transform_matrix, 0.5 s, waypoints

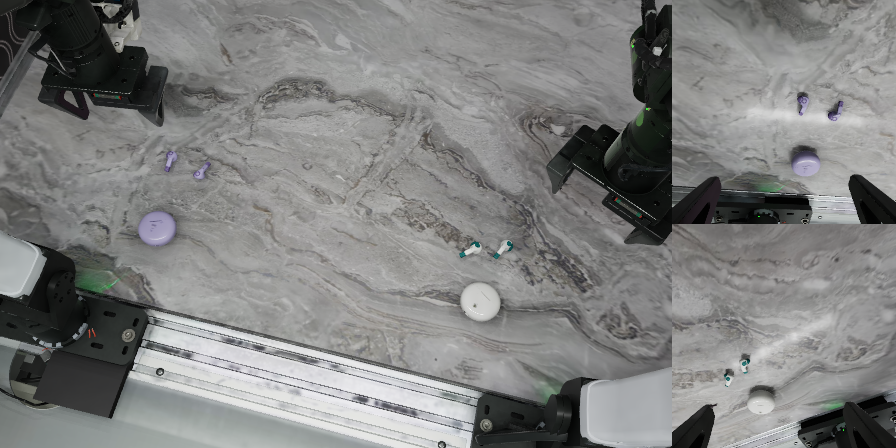R 247 -284 126, -3 0 -100, -48 -88 2, 89. L 240 289 130, -1 0 -100, 12 -99 -1, 90. Camera -97 -71 723, 39 10 -91, 24 -97 -1
right matrix: 0.877 -0.480 -0.026 0.247 -0.480 -0.877 -0.003 -0.284 -0.021 0.015 -1.000 0.126; gripper: 0.089
left matrix: 0.992 0.125 -0.009 0.240 0.125 -0.992 0.004 0.289 -0.009 -0.005 -1.000 0.130; gripper: 0.090

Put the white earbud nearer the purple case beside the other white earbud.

right matrix: 0.879 -0.477 -0.007 0.250 -0.477 -0.879 -0.002 -0.283 -0.005 0.004 -1.000 0.131; gripper: 0.090
left matrix: 0.992 0.125 -0.010 0.240 0.125 -0.992 0.004 0.289 -0.009 -0.006 -1.000 0.130
